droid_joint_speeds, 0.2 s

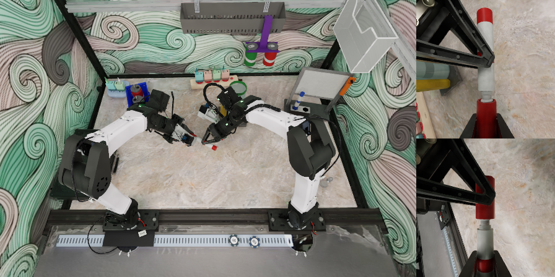R joints 34 109 82 -44 -46 -3, 269 28 131, -23 71 -66, 63 -41 -66, 17. L joints -20 91 62 -37 36 104, 300 92 130, 11 -66 -74, -71 47 -52, 19. Camera -157 2 876, 51 2 -86, 0 -100 -2

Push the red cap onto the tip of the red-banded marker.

[0.07, 0.03, 0.02, 0.08, 0.03, 0.10, 1.00, 0.00, 0.01, 0.00, 0.00, 0.00, 0.00, 1.00]
